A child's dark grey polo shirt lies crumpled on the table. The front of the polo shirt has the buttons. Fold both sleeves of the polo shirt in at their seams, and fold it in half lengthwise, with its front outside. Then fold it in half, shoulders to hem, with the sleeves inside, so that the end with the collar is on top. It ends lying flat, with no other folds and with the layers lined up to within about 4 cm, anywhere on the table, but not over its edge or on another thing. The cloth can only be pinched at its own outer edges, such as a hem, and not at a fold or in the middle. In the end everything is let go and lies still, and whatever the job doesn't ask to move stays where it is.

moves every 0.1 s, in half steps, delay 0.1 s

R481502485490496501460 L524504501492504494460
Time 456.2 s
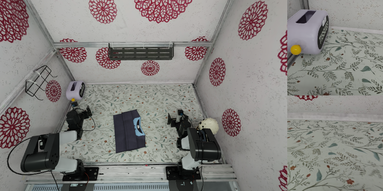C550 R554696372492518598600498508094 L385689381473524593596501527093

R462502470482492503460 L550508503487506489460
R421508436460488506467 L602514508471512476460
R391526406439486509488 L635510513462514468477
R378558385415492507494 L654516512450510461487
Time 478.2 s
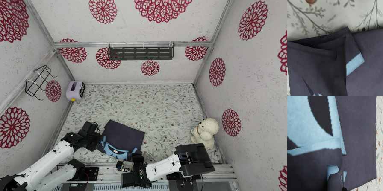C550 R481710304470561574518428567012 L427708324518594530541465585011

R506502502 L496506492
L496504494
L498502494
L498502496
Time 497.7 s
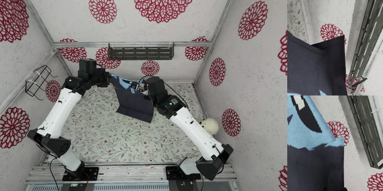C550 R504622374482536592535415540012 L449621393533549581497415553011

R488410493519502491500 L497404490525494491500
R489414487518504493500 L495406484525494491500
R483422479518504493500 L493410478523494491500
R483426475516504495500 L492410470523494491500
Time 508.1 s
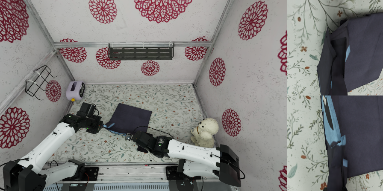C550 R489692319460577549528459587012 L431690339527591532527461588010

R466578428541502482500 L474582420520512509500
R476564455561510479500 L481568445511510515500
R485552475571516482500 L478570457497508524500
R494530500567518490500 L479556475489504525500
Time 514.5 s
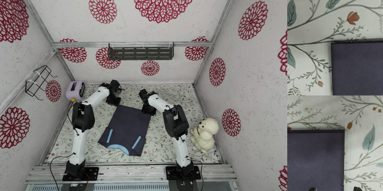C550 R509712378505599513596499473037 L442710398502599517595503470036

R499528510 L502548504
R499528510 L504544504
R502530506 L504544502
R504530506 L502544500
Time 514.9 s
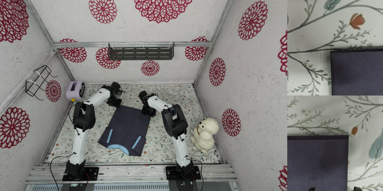C550 R508716379505599514596499473037 L443715399503598517595503470036

R504528506 L500544498
R504528506 L500544498
R504522506 L500540496
R506522506 L500536496
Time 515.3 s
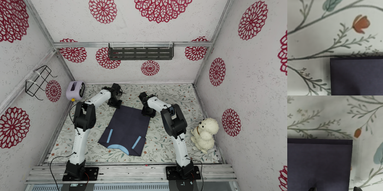C550 R508719379504599514596500473037 L443718399503598517595503470036

R506520506500500498484 L500534496498498500484
R506518504500500498484 L500534494498498500484
R508520504500500498490 L498534494498498502491
R502520506 L498534492
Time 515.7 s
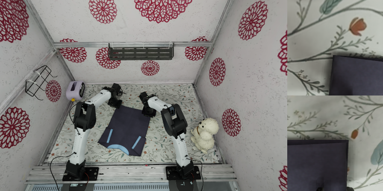C550 R509719379504599514596499472023 L444719400504598518595502470023

R500520506 L498534492
R500520506 L498534492
R500516504 L498530492
R500516506 L498530492
R500516506 L498530492
R500514506 L498528492
R500514506 L498526492
R500512506 L498526492
R500500500 L500500500500500500500
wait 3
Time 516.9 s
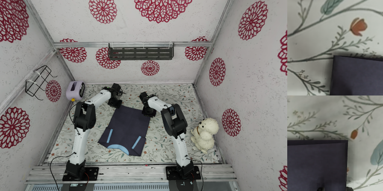C550 R509719379505599514596499472022 L443718400503598518595502470021

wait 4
R500490500 L500492500
R500480500 L500482500
R502482500 L500482500
R502482502 L500484500
R500482502 L500490498
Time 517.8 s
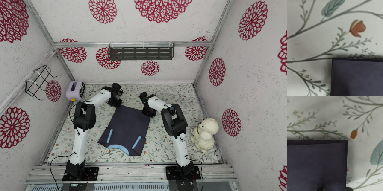C550 R509719379505599514596499472022 L443717400503598519595503470021

R498482502 L500492496
R498482502 L500494498
R500482502 L500496498
R500482502
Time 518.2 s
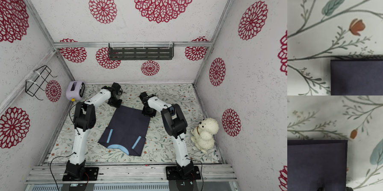C550 R509719379505599513596499472022 L443717400503598518595503470021

R500484504
R498484502
R498484504
R498486502
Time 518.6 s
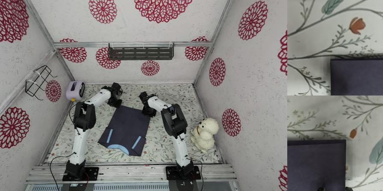C550 R509718379505599513596499472021 L443717400503598518595503470021

R500488504
R500490502
R500494502
hold
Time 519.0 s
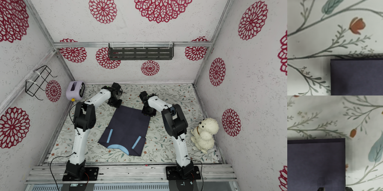C550 R509717379504599514596500473021 L443717400503598518595503470021

hold
hold
hold
hold
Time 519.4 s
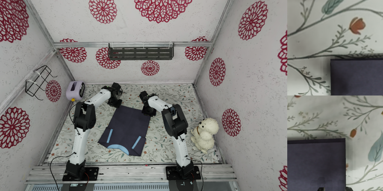C550 R509716379504599514596500473021 L443717400503598518595503470021

hold
R500504500 L500496502
R500504500 L500494502
R500504500 L500494502
R500504500 L500494500
R500504500 L500496500
R500504500 L500496498
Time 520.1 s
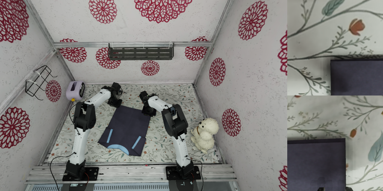C550 R509716379504599514596500473021 L443716400503598518595503470021

R502504500
R502504500
R502504498
R500504498
R500504498
R502506498
R502504498
R502504498498502500479 L500498500500500500479
R502504498498502500479 L500498500500500500479
R500504498498502500490 L500496500500500498490
R500504498498500500490 L500496502500500498490
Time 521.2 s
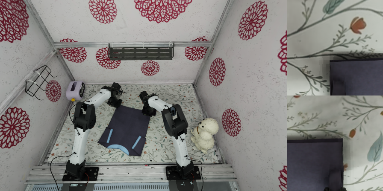C550 R509716379504599515596500473010 L443716400503598518595503470010

R500504498498500500490 L502496502502500498490
R500504498
R500504500
R500504500
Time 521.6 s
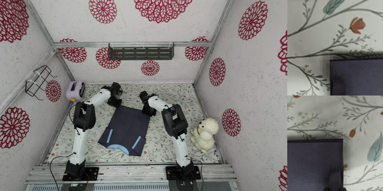C550 R509716379504599515596500473010 L443716400503598518595503470011

L502506500
R498504500 L502506500
L502506500
R498504500 L500506498
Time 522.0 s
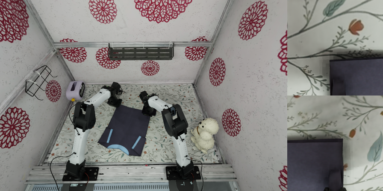C550 R509716379504599515596500473010 L443715400503598519595503470011

L500506498
L500506498
hold
hold
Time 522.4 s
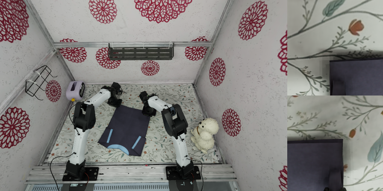C550 R509717379505599514596499473010 L443716400503598519595503470011

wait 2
R498502502500500500514 L498504498498500502514
R498504502 L500508498
L498508498
R500500502500500500490 L498508500498500502489
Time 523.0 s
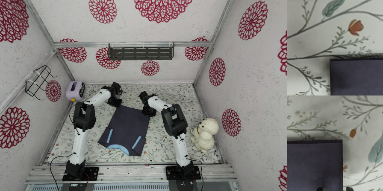C550 R509718379505599514596499473023 L443716400504598519595502470023

R500498502502500500477 L496508500498500502476
R500498502502500500481 L498508500498500502481
R500498504502500500489 L498508498498500502492
R500498504502500500489 L498508498498500502492
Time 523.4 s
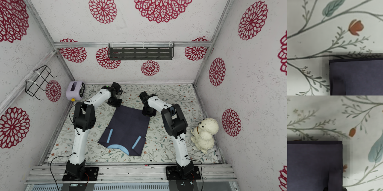C550 R509718379505599513596499473012 L443716400504598519595502470008

R500498504502500500489 L498508498498500502492
R500498504 L498506498
L498506500
L498506500
L498506500
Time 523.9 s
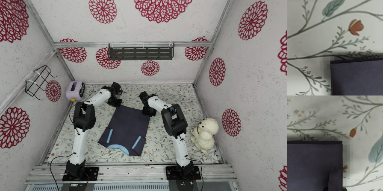C550 R509718379505599513596499473012 L443716400504598519595502470008

L498506500
L498506500
L498506502
L500504502
hold
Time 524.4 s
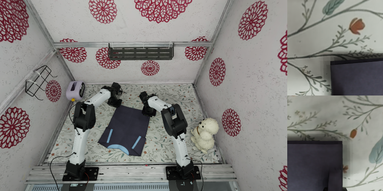C550 R509718379505599513596499473012 L443716400503598518595503470008

hold
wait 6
L500492500
L500486498
L500480500
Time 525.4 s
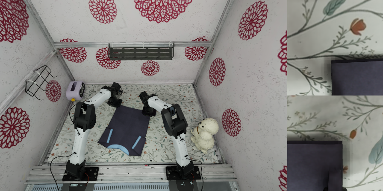C550 R509718379505599514596499473012 L443716400503598518595503470008

L500478498
L500476498500500500530
L500480498500500500530
L497462486498500500522
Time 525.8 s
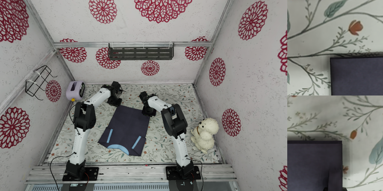C550 R509718379505599514596499473012 L443714400503598518595503470025

L493446474496498502500
L493452476
L495456482
L496462492
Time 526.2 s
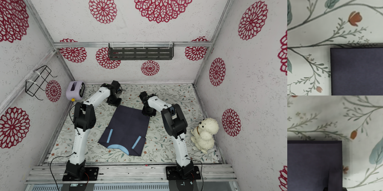C550 R509718379505599514596499473012 L442712398502599515595503470036

L498462496
L498460498506498498500
L498460500506498496500
L500464502506500496500
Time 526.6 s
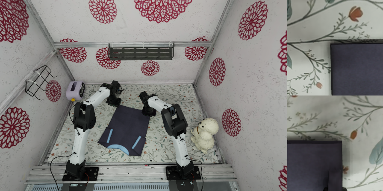C550 R509718379505599514596499473012 L442711397501599514596503471036

L502474502506500498500
L502490502
hold
L498508500
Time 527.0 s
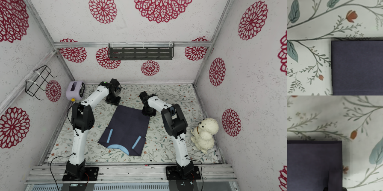C550 R509718379505599514596499473012 L442706397502599517596503471036

L500508500
L500508500
L500508500
L500508500
L500508500
L500508500
L500508500
L500508500
L500508500
L500508498
L498508498
L498508498
L498506498
L500504498
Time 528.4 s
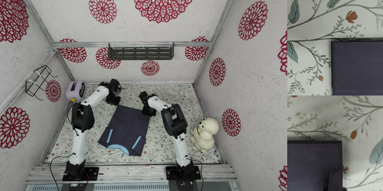C550 R509718379505599514596499473012 L442706397502598517596503471036

L500504498
L504524500
L506542504
L506554506
L508550508
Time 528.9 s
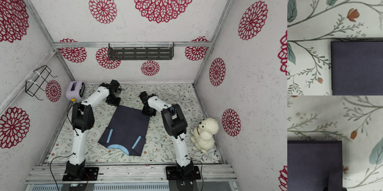C550 R509718379505599514596499473012 L442709397502599516596503471036

L508546508
L507538510
L507534510
L505534510
